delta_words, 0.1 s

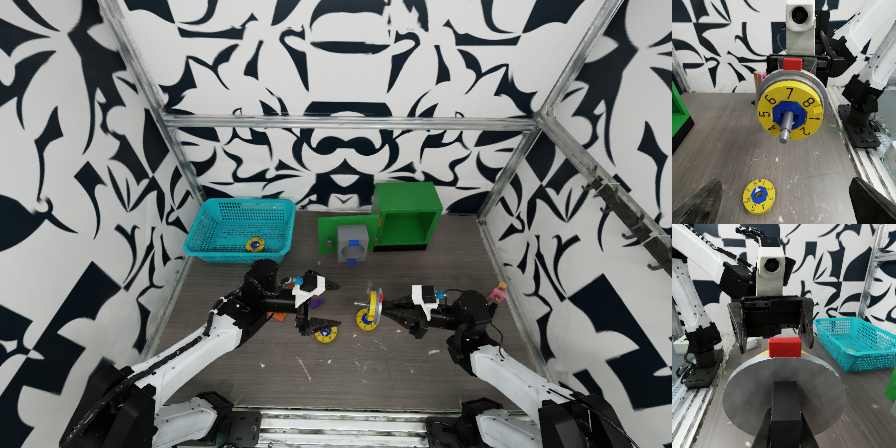R 123 632 279, -99 -1 14, 14 -1 99, 14. L 5 630 287, 98 18 1, 1 1 -100, 89. Camera 873, 1 76 65, 100 -1 0

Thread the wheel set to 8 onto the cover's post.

R right 65 down 1 away 5 tipnear 1 cw 16 close 14 L right 22 down 63 away 12 tipnear 3 ccw 5 tipleft 22 open 1
